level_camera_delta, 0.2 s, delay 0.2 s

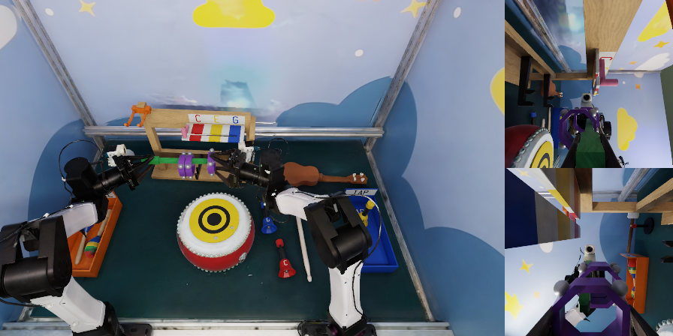R -105 651 557, -94 -3 33, -2 100 1, 63. L -297 643 557, 80 0 61, 0 -100 0, 18. Camera 893, 1 77 64, 100 -1 0

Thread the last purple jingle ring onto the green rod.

R465504501498503499459 L500500500500500500482
